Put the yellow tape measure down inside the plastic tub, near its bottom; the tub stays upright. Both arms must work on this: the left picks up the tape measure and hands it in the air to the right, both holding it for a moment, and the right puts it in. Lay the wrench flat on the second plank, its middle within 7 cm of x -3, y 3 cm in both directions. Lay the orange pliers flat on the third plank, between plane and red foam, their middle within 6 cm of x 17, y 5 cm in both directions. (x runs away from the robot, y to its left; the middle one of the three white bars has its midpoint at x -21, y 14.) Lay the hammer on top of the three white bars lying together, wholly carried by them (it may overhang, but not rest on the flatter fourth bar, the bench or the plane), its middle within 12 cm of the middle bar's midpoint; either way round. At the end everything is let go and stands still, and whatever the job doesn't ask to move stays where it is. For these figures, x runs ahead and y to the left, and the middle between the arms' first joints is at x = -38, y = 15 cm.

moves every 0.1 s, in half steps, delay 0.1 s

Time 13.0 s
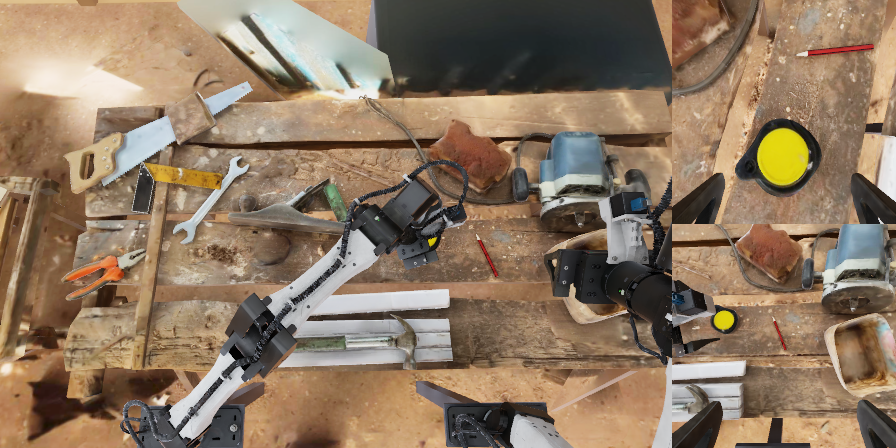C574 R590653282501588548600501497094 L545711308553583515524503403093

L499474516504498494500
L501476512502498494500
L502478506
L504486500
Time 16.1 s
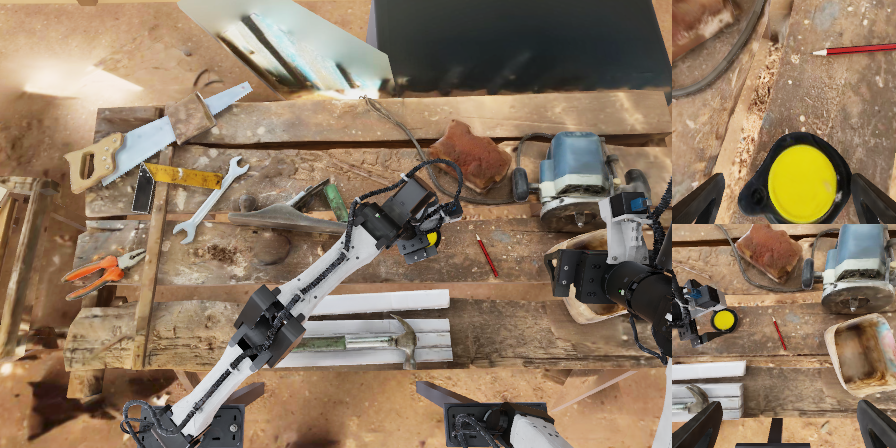C574 R590653282501588548600501497094 L547719313556582516526501403093

L504560496498500506500
L504560496498500506500
L502562494499500508500
L499564492497500508500
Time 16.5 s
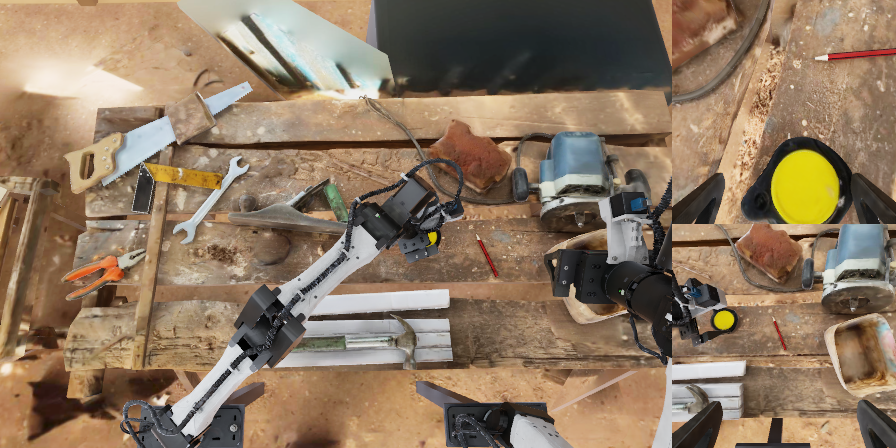C574 R590653282501588548600501497094 L548719313557580517526502403093

L497562490495500510460
L491558491495500510460
L486556495495500512460
L476556502497498514460
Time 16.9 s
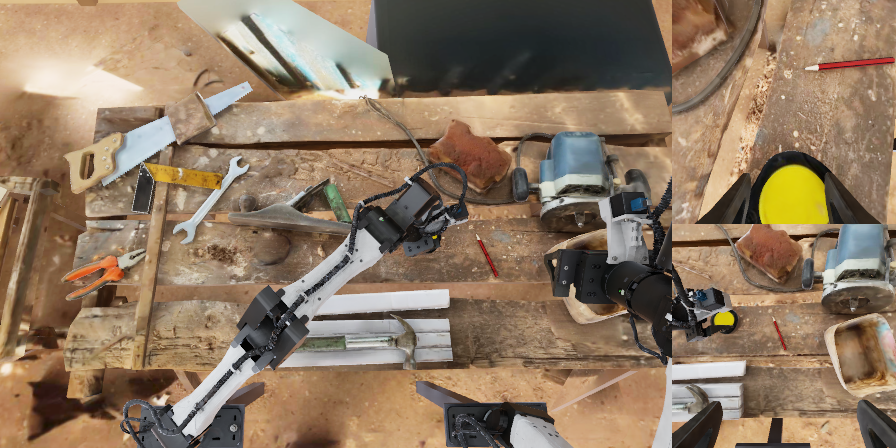C574 R590653282501588548600501497094 L551719312560578517524502403045

L474556498495498516460
L471556492491498519475
L471554490491498517492
L473552484489498517500
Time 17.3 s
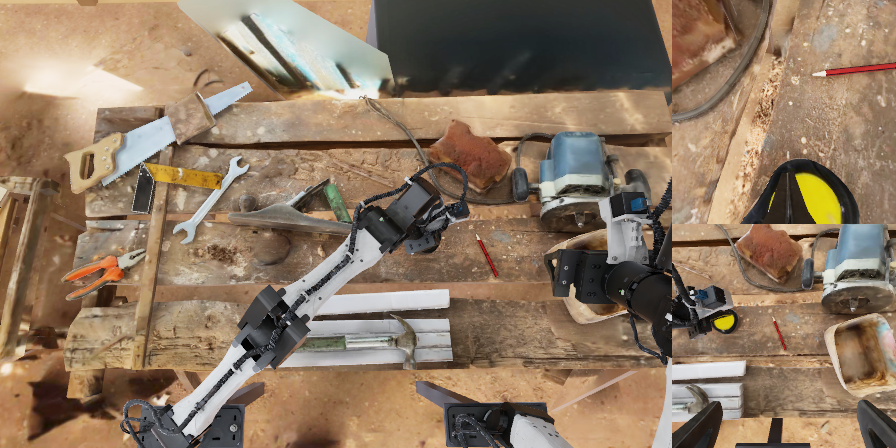C574 R590653282501588548600501497094 L552719314560577519525505403000

L475552484489500517500
L475552484489500517500
L473552484489498517500
L473552484489498517500
L473552484489498517500
L473552484489498517500
L473552484489498517500
L473552486489498517500
L471552486489498517500
L473552484489498517500
L489496493498500504500
L508440503505504490500
L512408505511500483500
L514378505514498479500
L514362503514484475540
L512346503516470471540
L514338499514446467540
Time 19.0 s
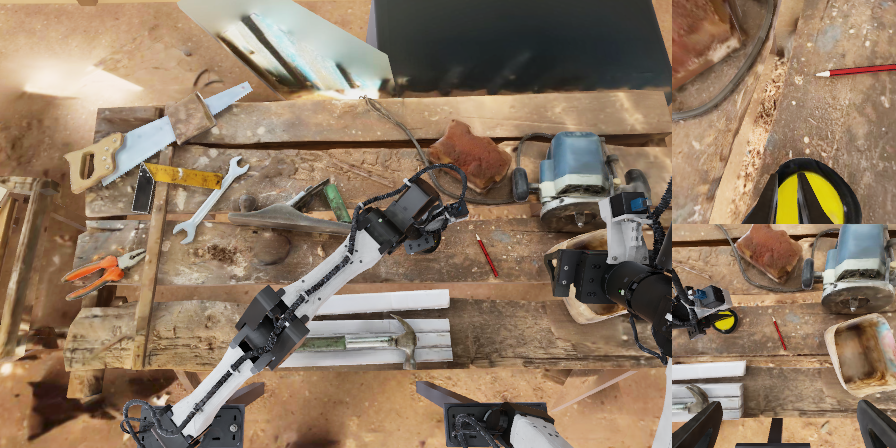C574 R590653282501588548600501497094 L550719314559578523531506405039

L524328498515430461540
L528322500517418457540
L529314508519412453528
L517328517519404455512
